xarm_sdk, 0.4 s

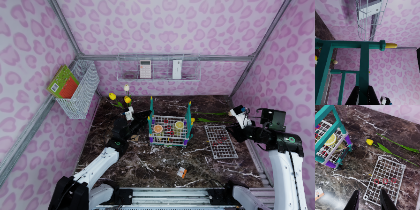R 253 -288 303, 64 30 -71, 42 -91 0, 28. L 349 109 294, 74 -67 0, 0 1 100, 12. Camera -81 59 886, 63 1 -77, 0 -100 -1
right.set_servo_cartesian([252.9, -287.7, 303.2, -179.7, -45.0, 24.3])
right.set_gripper_position(253)
left.set_servo_cartesian([348.9, 108.8, 293.6, 89.8, 0.3, 47.8])
left.set_gripper_position(108)

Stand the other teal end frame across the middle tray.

right.set_gripper_position(260)
left.set_servo_cartesian([349.6, 108.9, 279.4, 90.3, 0.1, 47.9])
left.set_gripper_position(0)
